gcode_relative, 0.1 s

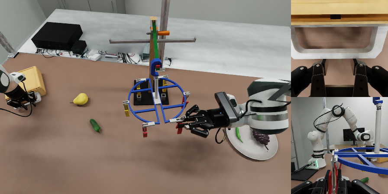R 422 -107 290, -28 96 -2, 96 28 -5, 18. L 535 747 29, -5 -4 -100, 61 -79 0, 45. Camera 147 -15 839, 56 9 -82, 15 -99 0

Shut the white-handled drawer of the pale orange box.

T1 G91 G1 X-0.4 Y1.5 Z-0.5 A0.0 B0.0 C0.0 S0.0
T2 G91 G1 X-0.1 Y-0.5 Z0.0 A0.0 B0.0 C0.0 S45.6
